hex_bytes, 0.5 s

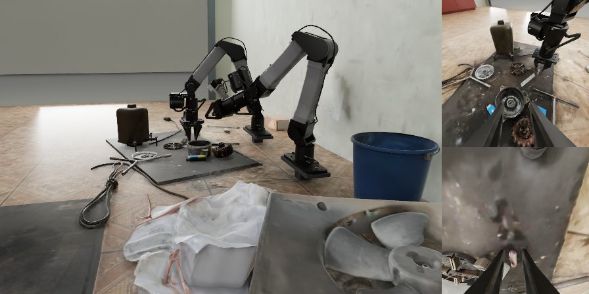R -136 393 1560, -1 100 2, 90 0 43, 29. L -38 238 1323, -72 45 54, 60 1 80, 42. Camera 410, 0 27 96, 100 0 0

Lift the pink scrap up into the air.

8027FD81E8068087FFB6980080080080080080089E
